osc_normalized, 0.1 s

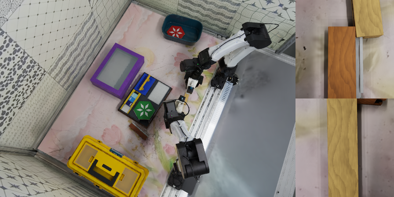R 140 -134 16, -3 41 -91, 99 11 1, 23. L 149 41 18, 0 -49 -87, -100 -2 1, 30. Camera 158 376 1189, 14 -28 -95, -89 -45 0

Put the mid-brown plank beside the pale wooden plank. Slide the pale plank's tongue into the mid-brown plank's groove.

[-0.005, 0.033, -0.001, 0.001, -0.006, -0.010, 1.00, -0.003, -0.011, 0.004, -0.007, -0.002, -0.005, 1.00]
